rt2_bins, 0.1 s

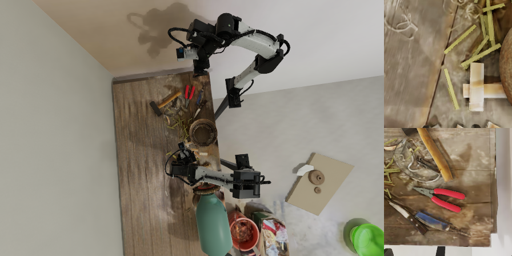R 272 -299 303, 43 1 -90, 3 -100 0, 94. L 362 100 49, 14 -58 -80, -97 -25 1, 32. Camera 313 93 960, -1 -14 -99, -100 9 0

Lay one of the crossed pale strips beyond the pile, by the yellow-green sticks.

0 128 128 128 128 128 128 0 128 128 128 128 128 129 167
